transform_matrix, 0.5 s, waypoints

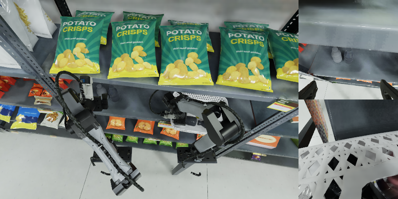R 201 -168 37, 11 -33 -94, 97 -18 18, 56. L 191 271 322, 84 -2 -55, -1 -100 2, 93. Camera -182 32 928, 50 0 -86, 1 -100 0
right matrix: 0.223 0.968 0.113 0.201 0.929 -0.176 -0.326 -0.168 -0.296 0.177 -0.939 0.037; gripper: 0.056
left matrix: 0.548 -0.010 0.837 0.191 0.014 -1.000 -0.021 0.271 0.837 0.023 -0.547 0.322; gripper: 0.093

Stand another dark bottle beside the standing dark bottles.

right matrix: 0.264 0.829 0.493 0.186 0.960 -0.178 -0.215 -0.158 -0.090 0.530 -0.843 0.147; gripper: 0.038
left matrix: 0.547 -0.010 0.837 0.191 0.013 -1.000 -0.021 0.271 0.837 0.022 -0.547 0.322
